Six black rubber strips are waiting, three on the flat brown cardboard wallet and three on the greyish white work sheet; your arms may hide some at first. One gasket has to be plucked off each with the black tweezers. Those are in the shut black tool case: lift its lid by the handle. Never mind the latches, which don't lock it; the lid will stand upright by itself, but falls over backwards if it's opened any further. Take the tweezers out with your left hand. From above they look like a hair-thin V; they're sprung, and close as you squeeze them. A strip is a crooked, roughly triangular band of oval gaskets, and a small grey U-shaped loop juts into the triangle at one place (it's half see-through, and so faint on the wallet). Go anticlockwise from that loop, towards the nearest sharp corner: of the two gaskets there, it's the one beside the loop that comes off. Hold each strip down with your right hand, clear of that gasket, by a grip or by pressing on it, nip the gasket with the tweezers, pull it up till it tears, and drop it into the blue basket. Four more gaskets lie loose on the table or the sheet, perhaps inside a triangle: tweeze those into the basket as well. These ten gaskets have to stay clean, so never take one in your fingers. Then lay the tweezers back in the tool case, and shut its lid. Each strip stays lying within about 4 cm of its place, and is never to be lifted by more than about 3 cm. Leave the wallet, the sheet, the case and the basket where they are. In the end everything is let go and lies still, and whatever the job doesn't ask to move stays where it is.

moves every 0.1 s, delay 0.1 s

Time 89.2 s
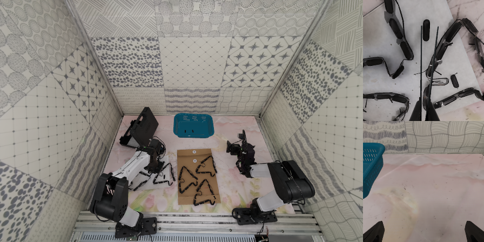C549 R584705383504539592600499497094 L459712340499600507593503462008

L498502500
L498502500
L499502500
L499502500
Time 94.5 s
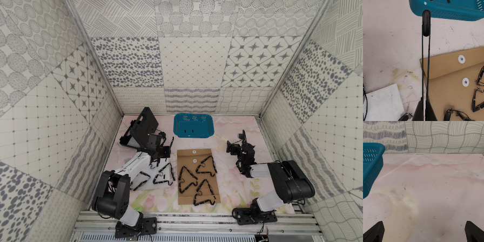C549 R584705383504539592600499497094 L481701368547574547588455484004

L540479531502492459500
L537481528499492459500
L534483529496492459500
L531485530494492460500
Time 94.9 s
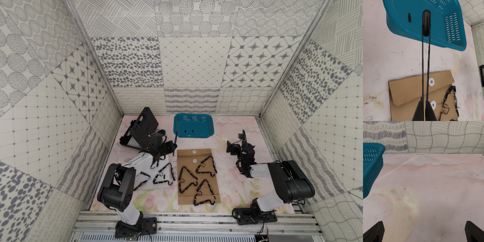C549 R584705383504539592600499497094 L489700375564555553567426496004

L530486535495492460500
L529485539496493459500
L528482541500495460500
L527476542505497461500
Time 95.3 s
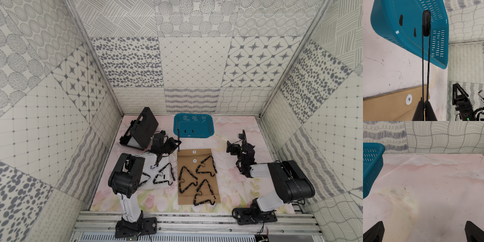C549 R584705383504539592600499497094 L495705385574538556537408514004

L523473534509499468500
L519474525510501474500
L513476514510503482500
L510479508510503489500
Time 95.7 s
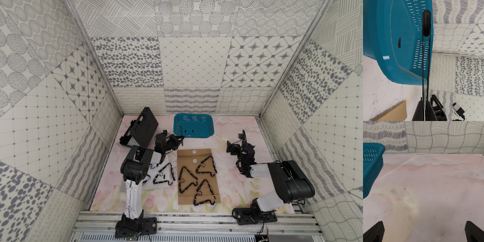C549 R584705383504539592600499497094 L499704393578518560512402514004

L507483504509503493500
L507487503507503496500
L506491502506503497500
L506494502506503498500
